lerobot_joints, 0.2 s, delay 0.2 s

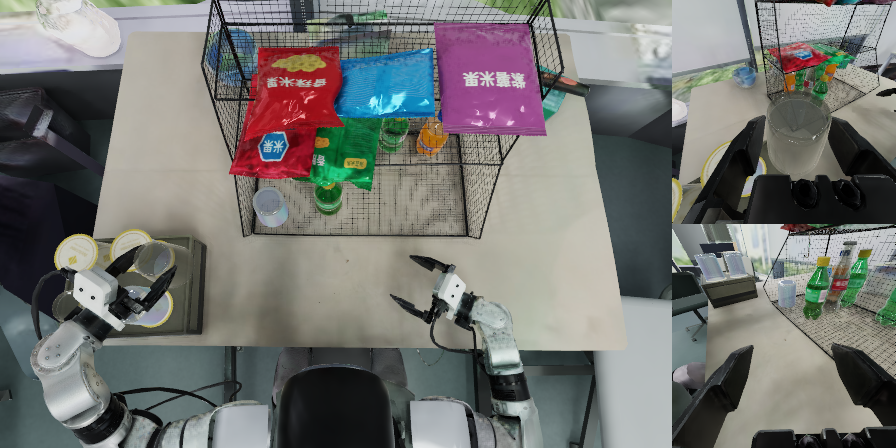R joints 12 -47 -13 -24 40 13 56, 223 -134 106, 49 83 -26, 86 -51 -3, 81. L joints 10 70 68 -13 -53 59 -61, 243 283 260, 80 -50 -31, -53 -85 1, 59. Camera 136 -3 843, 26 0 -96, -3 -100 -1
{"right_j1.pos": 12.3, "right_j2.pos": -47.3, "right_j3.pos": -13.2, "right_j4.pos": -23.9, "right_j5.pos": 39.5, "right_j6.pos": 13.4, "right_j7.pos": 55.6, "right_grip.pos": 99, "left_j1.pos": 9.6, "left_j2.pos": 69.7, "left_j3.pos": 68.2, "left_j4.pos": -13.4, "left_j5.pos": -53.0, "left_j6.pos": 59.0, "left_j7.pos": -60.5, "left_grip.pos": 72}

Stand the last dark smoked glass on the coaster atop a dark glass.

{"right_j1.pos": 20.0, "right_j2.pos": -48.2, "right_j3.pos": -22.7, "right_j4.pos": -25.1, "right_j5.pos": 42.3, "right_j6.pos": 14.9, "right_j7.pos": 54.0, "right_grip.pos": 100, "left_j1.pos": 10.0, "left_j2.pos": 74.2, "left_j3.pos": 68.4, "left_j4.pos": 2.7, "left_j5.pos": -45.0, "left_j6.pos": 54.6, "left_j7.pos": -60.3, "left_grip.pos": 58}
